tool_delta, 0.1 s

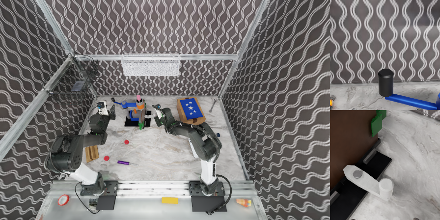R -49 781 551, -47 53 71, 83 0 55, 47. L -365 674 559, 3 0 100, 100 0 -3, 48. Camera 883, 0 79 62, 100 -1 0

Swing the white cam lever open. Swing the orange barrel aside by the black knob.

R501500511500501500499 L498500510500500500499
